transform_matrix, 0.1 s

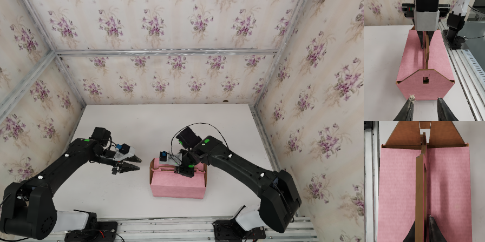R 199 -45 160, 3 48 -87, 100 -6 0, 12. L 210 115 192, -6 -91 -40, -100 6 1, 31. Camera -141 -57 885, 65 -1 -76, -1 -100 1
right matrix: 0.048 0.998 0.030 0.199 0.873 -0.056 0.484 -0.045 0.485 0.003 -0.874 0.160; gripper: 0.012
left matrix: -0.017 -0.998 -0.061 0.210 -0.405 0.062 -0.912 0.115 0.914 0.009 -0.405 0.192; gripper: 0.031

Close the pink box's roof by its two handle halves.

right matrix: 0.054 0.998 0.017 0.197 0.880 -0.056 0.472 -0.046 0.472 -0.011 -0.881 0.157; gripper: 0.011
left matrix: -0.016 -0.998 -0.062 0.210 -0.404 0.063 -0.913 0.115 0.915 0.011 -0.404 0.192; gripper: 0.032
